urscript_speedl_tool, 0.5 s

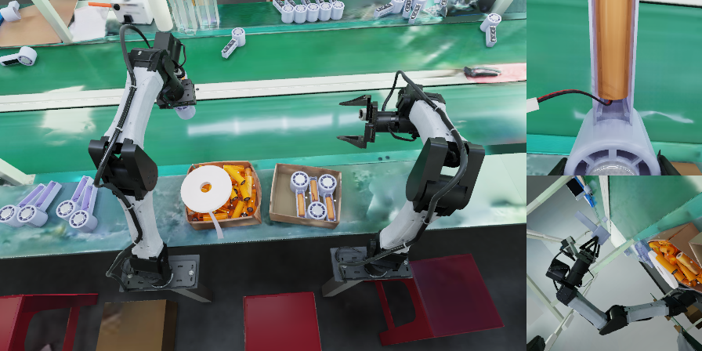R 212 661 518, -95 23 21, 5 79 -61, 91. L -260 681 606, -2 94 35, 99 -3 14, 59. Camera 899, -2 89 46, 100 2 0

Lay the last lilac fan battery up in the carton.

speedl(in_tool([0.000, 0.000, 0.000, 0.00, 0.00, 0.00]), a=5) # right
rq_move(2) # right
speedl(in_tool([-0.042, 0.097, -0.035, -0.06, 0.00, 0.02]), a=5) # left
rq_move(206) # left
